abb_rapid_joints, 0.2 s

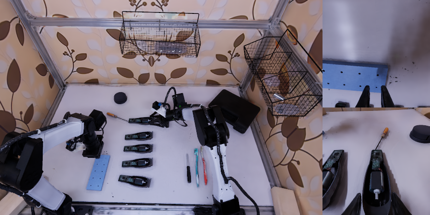R joints 17 137 90 -6 -57 -48, 455 -14 30, 5 91 -42, 100 -7 -1, 41. L joints -18 92 56 -57 0 -109, 241 225 47, -4 1 -100, 100 0 -4, 13. Camera -146 -72 862, 64 1 -77, 1 -100 0
T_ROB_R: MoveAbsJ [16.7,137.4,89.9,-5.7,-57.5,-47.9], vmax, fine, tool0;
T_ROB_R: g_MoveTo 40.7;
T_ROB_L: MoveAbsJ [-18.4,92.3,56.5,-57.1,0.4,-108.8], vmax, fine, tool0;
T_ROB_L: g_MoveTo 13.2;

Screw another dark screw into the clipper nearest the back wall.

T_ROB_R: g_MoveTo 35.6;
T_ROB_L: MoveAbsJ [-17.8,90.9,55.1,-55.3,0.2,-116.5], vmax, fine, tool0;
T_ROB_L: g_MoveTo 13.0;
